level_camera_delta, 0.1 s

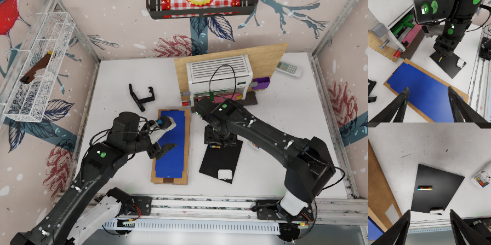R 79 756 238, 2 100 -3, 99 -3 -10, 71. L -104 654 227, 67 64 37, 48 0 -88, 71. Camera 853, -7 92 39, 100 8 0

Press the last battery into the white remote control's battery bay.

R492507503503505503501 L500500500500500500501
